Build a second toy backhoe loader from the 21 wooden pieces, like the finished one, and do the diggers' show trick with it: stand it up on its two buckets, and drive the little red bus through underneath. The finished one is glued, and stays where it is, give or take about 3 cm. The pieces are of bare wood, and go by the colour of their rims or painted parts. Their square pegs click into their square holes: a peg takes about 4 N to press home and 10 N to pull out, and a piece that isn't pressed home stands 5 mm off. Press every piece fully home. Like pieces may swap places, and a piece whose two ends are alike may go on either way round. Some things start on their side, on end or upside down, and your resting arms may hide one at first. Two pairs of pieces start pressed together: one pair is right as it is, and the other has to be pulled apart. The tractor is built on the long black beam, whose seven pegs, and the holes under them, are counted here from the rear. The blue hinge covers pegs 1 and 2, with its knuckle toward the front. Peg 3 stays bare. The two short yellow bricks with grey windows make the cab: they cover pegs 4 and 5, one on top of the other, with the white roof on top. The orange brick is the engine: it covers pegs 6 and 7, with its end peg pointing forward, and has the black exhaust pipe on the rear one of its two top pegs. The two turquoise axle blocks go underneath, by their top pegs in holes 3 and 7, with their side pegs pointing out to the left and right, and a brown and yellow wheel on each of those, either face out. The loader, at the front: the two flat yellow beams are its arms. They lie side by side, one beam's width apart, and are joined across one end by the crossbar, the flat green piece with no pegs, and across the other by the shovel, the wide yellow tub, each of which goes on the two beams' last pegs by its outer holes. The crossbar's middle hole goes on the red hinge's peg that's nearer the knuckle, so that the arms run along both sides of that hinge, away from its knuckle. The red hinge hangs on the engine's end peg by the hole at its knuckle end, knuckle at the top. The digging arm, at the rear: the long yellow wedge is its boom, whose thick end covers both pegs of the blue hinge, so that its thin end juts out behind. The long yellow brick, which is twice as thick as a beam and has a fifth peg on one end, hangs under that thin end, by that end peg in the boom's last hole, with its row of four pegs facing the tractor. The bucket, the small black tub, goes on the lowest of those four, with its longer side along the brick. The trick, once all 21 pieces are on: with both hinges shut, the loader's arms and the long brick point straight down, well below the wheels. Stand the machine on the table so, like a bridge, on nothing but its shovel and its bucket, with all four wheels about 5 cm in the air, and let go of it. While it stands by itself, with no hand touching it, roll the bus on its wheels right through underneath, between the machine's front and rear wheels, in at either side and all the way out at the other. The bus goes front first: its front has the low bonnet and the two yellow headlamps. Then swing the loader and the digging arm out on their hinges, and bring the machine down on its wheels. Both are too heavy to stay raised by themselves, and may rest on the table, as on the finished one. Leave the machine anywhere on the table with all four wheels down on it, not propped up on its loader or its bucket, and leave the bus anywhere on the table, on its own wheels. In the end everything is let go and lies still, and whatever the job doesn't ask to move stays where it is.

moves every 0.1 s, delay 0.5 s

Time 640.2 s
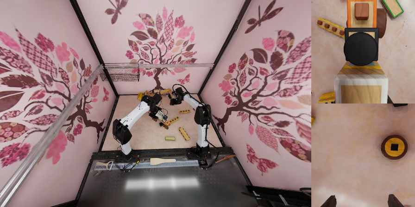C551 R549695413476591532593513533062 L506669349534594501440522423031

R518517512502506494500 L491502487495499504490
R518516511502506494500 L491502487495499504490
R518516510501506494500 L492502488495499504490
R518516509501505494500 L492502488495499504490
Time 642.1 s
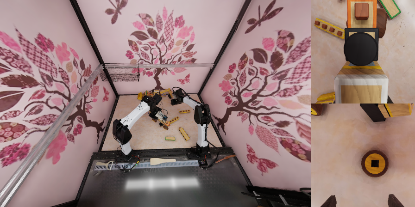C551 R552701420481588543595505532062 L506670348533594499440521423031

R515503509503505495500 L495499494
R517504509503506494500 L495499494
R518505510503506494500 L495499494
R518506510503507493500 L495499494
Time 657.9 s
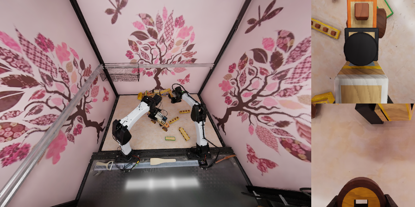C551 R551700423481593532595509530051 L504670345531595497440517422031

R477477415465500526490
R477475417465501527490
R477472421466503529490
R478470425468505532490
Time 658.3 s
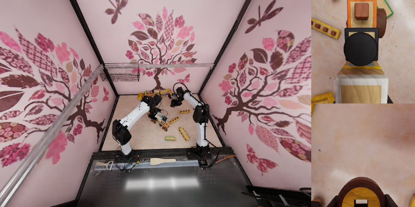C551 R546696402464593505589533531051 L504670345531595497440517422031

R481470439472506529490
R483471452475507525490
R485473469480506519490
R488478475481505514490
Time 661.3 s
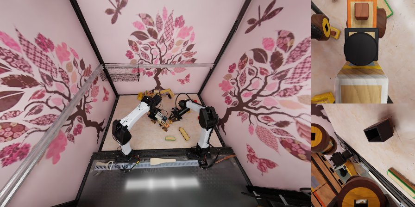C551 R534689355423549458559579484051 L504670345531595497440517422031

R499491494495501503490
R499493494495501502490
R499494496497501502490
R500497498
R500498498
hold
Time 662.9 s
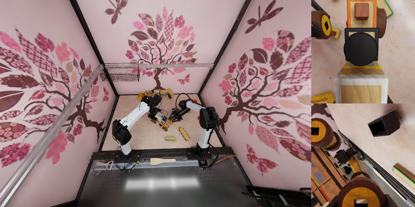C551 R533687352421544457557580479051 L504670345531595497440517422031

R493504501
R494504501
R494503501
R495502501
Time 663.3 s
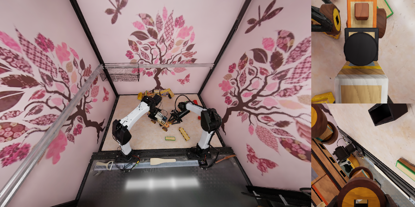C551 R531687346422544455557579478051 L504670345531595497440517422031

R496501503
R497501504
R498502504
R498502504
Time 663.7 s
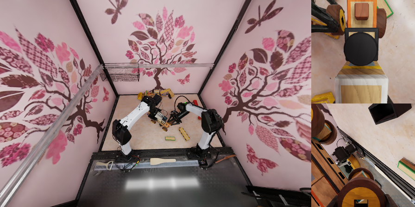C551 R529687345422544455557579478051 L504670345531595497440517422031

R498502503
R498501503
R498501503
R498501504
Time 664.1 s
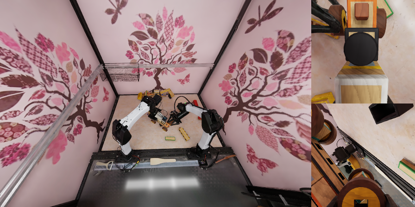C551 R529688345422544456557579478051 L504670345531595497440517422031

R498501504
R498501504
R498501504
R498501504
R498501503
R498501503
R498501502
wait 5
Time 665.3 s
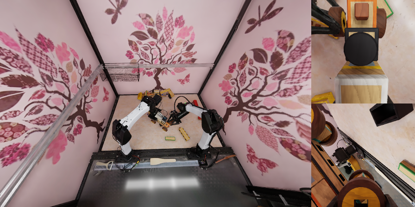C551 R529688345422544457557579478051 L504670345531595497440517422031

hold
hold
R500501501499501500490
hold
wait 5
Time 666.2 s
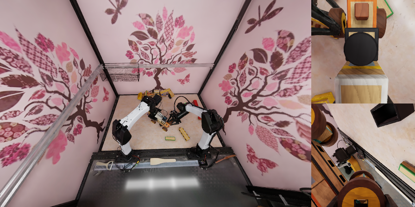C551 R528688346421544457557580478051 L504670345531595497440517422031

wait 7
R499500499
R498500498
R497500497500499500490
R496499497
R495498496501498500490
R495498496
R496498496501498500490
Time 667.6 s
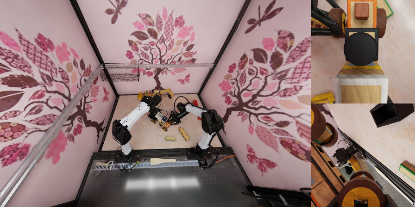C551 R528688345421544457557579477051 L504670345531595497440517422031

R496498496
R496498495501497500490
R495498494501497500490
R495498494501497500490
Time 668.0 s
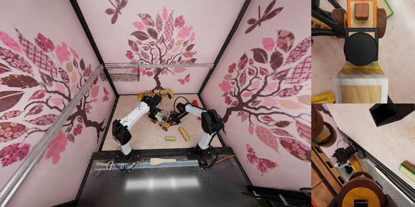C551 R527688345422544456557579478051 L504670345531595497440517422031

R495498494501497500490 L501500502
R496498495 L502500502
R497498497
R497498498
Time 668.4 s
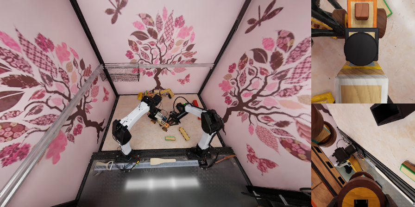C551 R527688344422544455557579478051 L504670345530595496440516422031

R497498498
R497498498
R497498498
R497498498
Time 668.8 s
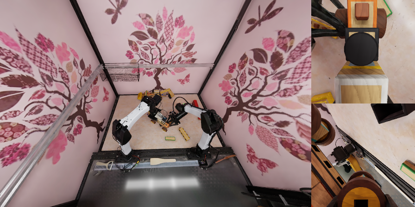C551 R526689343423544454558579479051 L504670345530595496440516422031

R498498498
R498498498
R498497499
R498497499 L501500501
R498497499 L501500502
R499497499 L501500502
R499497499 L501500501
R498497499
R499497499 L501500501
R499497499 L501500501
R496500494499501502490 L504495509503497497490
R494502488497502502490 L506491516505495494490
R493501484495501502490 L509485523508493492490
R493500482495499501490 L514480530511491489490
R494499482494497500490 L516476534513490487490
R494499481494496500490 L519472539515489485490
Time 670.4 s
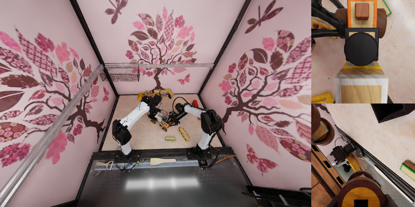C551 R526689343423544454558579479051 L504670345530595496440516422031

R495498482495496500490 L520472540515489485490
R495498482495497500490 L520472540515490485490
R501498495498500500490 L513485521509497491490
R506497507502503500490 L506498502502504498490
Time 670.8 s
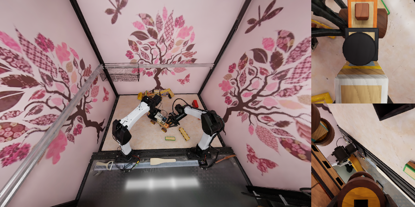C551 R524690341421542455556580477051 L503670344529596495440514421031

R507497507502503499490 L507498503503503497490
R506497506502502499490 L507498504503503497490
R504497503 L506497506503501497490
R503497502 L505497505502501497490
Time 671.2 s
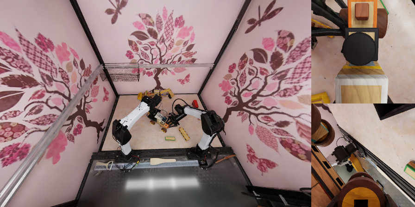C551 R524690341421542454556580477051 L503670344529596494441513420031

R503497502 L505497505502500497490
R503497502 L505497505502500497490
R503497502 L505497505502500497490
R503497502 L505497505502500497490
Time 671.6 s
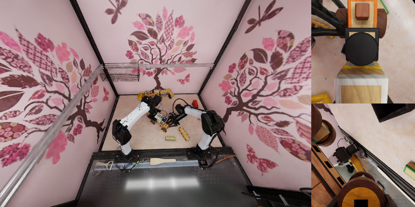C551 R525690342421541456555580476051 L503670344529596495440513421031

R503497502 L505497505502500497490
R503497502 L505497505502500497490
R502498501 L504497504
L503497503
L503498502
L503498502
L502497502
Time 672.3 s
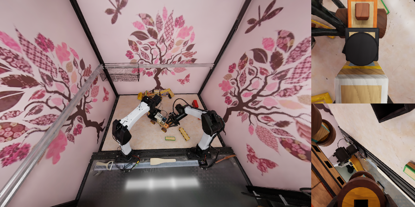C551 R525689342421542456556580476051 L503670344529596495440514422031

L502498502
L502498502
L502498502
L502497503
L502498503
L502498502
L502498502
R494500488497498501490 L508488517506495494490
R489502477494496502490 L513478532511489489490
R486501470493498502490 L517470540514487485490
R485499465492500503490 L521463547518485482490
R488498470493501503490 L522463549519486482490
R489498475493499502490 L523463552521486483490
R490500479492498502490 L524465556521485483490
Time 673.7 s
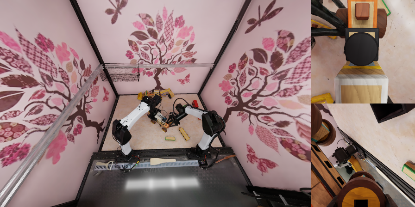C551 R525689342421544456556579478051 L504670345530595495440515422031

R491502481491497502490 L525466557521485483490
R493504483490494501490 L526466557521485482490
R494505486488490501490 L526467557521485482490
R495507486486486501490 L526467557521485482490
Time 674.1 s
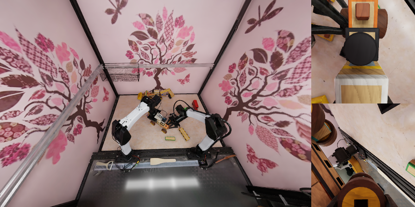C551 R524688338419543460555580477051 L503669342530595492440512421031

R496508486486484501490 L527467556521486482490
R499507481487487501490 L529466554521488482490
R500506478489491500490 L530466552522490482490
R500506477490494499490 L531466552522492481490
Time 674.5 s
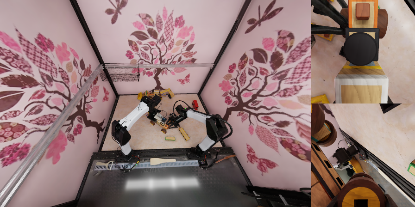C551 R524688338420543459555580477051 L502669342529595492440512421031

R499507478490495498490 L530466553523492482490
R497506476492499498490 L530466553523492482490
R496504475494503498490 L529467553523492482490
R502504491499506498490 L520485530514500491490
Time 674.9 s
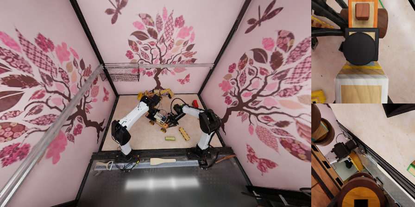C551 R522689340423540449556580479051 L501669343529595493445511417031

R508504509503508496490 L511502507506508499490
R506506512501505497490 L509502510507507500490
R504507509500504498490 L508502510506504500490
R502507505 L505503508504502500490
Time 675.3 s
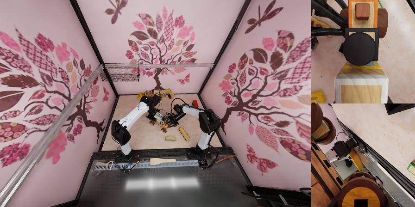C551 R523689339423539450555581478051 L502669343530595493445511417031

R501507503 L503503506
R501506502 L503503505
R500506502 L503503505
R500506502 L503502505
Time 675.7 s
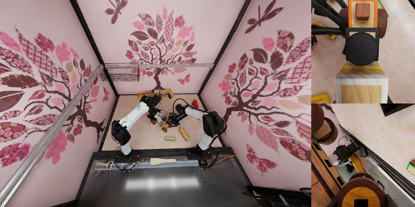C551 R525688340420541456554581477051 L503669344531595495441515421031

R500506502 L503502504
R500505501 L503502504
R500505501 L503502504
R500505501 L503502504
